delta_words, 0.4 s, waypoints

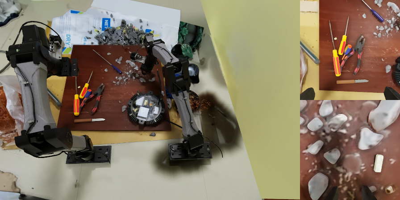R -21 854 684, -31 95 9, 33 2 94, 32. L -338 567 452, -2 88 48, 100 -1 5, 92. Camera 888, 1 87 49, 100 -2 0

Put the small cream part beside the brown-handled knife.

R left 3 down 2 away 39 tipaway 3 cw 7 tipleft 6 close 1 L right 0
